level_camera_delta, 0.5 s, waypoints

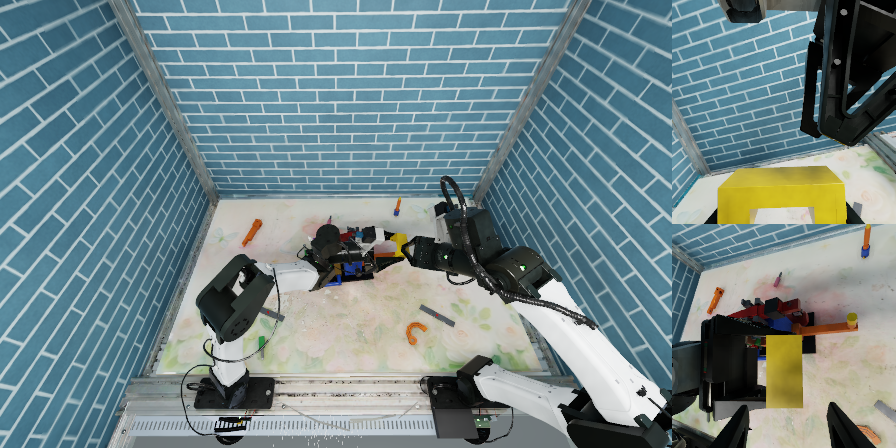R 184 546 374, -40 67 62, 90 41 13, 50. L 156 587 411, 99 -12 2, 5 22 -97, 60. Camera 861, 0 77 64, 100 1 0

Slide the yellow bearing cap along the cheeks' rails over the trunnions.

R484521529503499502501 L500498500500500500459
